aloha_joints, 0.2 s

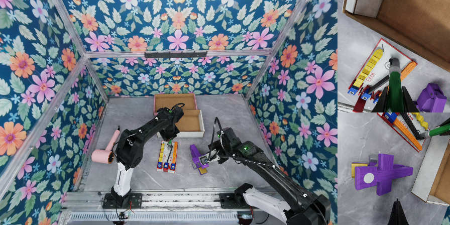R joints 29 59 50 -52 -13 -85, 201 -151 151, 29 41 -86, 81 38 45, 0. L joints -38 118 103 -73 1 -67, 315 58 94, 0 -1 -100, 49 -87 1, 20. Camera -107 50 910, 61 1 -79, 0 -100 -2
[-0.669, 2.057, 1.795, -1.275, 0.011, -1.175, 0.21, 0.503, 1.022, 0.877, -0.903, -0.228, -1.485, 0.00]

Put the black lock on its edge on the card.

[-0.669, 2.020, 1.744, -1.257, 0.007, -1.452, 0.00, 0.503, 1.022, 0.877, -0.903, -0.228, -1.485, 0.00]
